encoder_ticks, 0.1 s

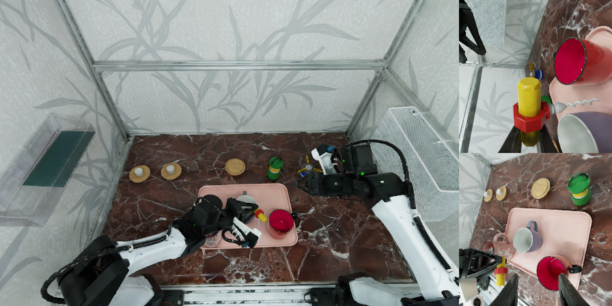R joints 10 67 70 -55 -28 12, 278 -178 259, 44 56 -70, 24 -83 -50, 39. L joints -47 76 32 28 15 83, 236 -23 178, 41 -86 -28, -30 16 -94, 18. Camera -116 57 889, 64 -1 -77, -1 -100 0
2159,2809,2843,1426,1729,2186,39,1516,2914,2411,2369,2214,2995,18

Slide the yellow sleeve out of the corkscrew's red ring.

2156,2850,2857,1508,1395,2407,40,1621,2930,2350,2722,2312,2941,0
